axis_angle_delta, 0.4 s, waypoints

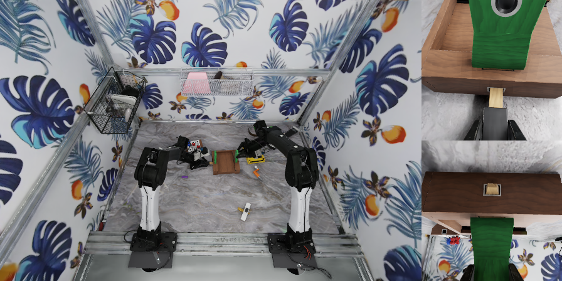R 420 -95 102, -2 70 -71, -100 -6 -3, 30. L 407 89 24, 9 -80 -59, -99 -13 3, 25. Camera -137 54 907, 63 0 -78, 1 -100 0

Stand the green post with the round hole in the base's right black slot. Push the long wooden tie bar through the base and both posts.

right position: 0.0 -0.1 0.0; rotation: -0.82 0.07 -0.57 0.3; gripper: 2.8
left position: -0.2 -0.2 0.0; rotation: 0.19 0.65 0.74 0.1; gripper: 3.6
